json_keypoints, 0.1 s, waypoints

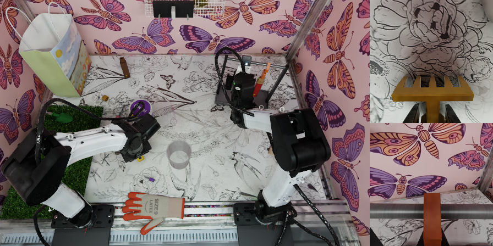R 500 -257 179, 96 -22 -17, -22 -98 3, 10. L 228 146 25, 20 11 -97, 50 -86 0, 28. Camera -93 -21 849, 47 -2 -88, -2 -100 2
{"right": {"points": [384.8, -230.9, 199.3, 503.3, -242.8, 178.5, 496.8, -271.7, 179.2]}, "left": {"points": [203.2, 132.6, 141.7, 239.8, 125.5, 25.2, 215.7, 167.1, 25.0]}}

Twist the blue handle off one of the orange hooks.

{"right": {"points": [380.9, -231.8, 213.6, 499.5, -246.9, 198.8, 495.3, -266.4, 198.7]}, "left": {"points": [203.9, 132.9, 142.7, 240.9, 124.8, 26.3, 216.2, 166.6, 25.7]}}
